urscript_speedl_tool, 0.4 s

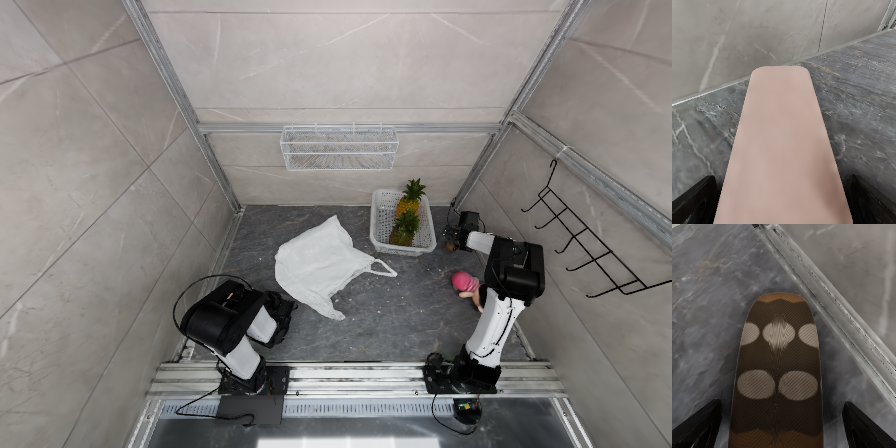R 546 773 566, 36 76 54, 84 0 -55, 85. L -319 789 270, -79 36 50, 54 1 84, 92. Camera 802, 0 76 65, 100 0 0

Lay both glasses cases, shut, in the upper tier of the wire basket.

speedl(in_tool([-0.033, 0.001, -0.027, -0.02, 0.35, -0.01]), a=5) # right
rq_move(22) # right
speedl(in_tool([0.001, 0.001, 0.000, 0.00, 0.00, 0.00]), a=5) # left
rq_move(0) # left
